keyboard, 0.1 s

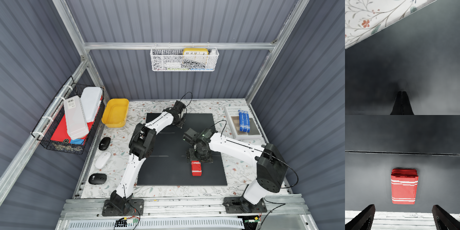R 141 792 317, -1 100 0, 100 1 2, 79. L 46 848 616, 20 88 44, 88 3 -47, 0. Camera 887, 0 78 63, 100 -1 0

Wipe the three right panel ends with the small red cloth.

-
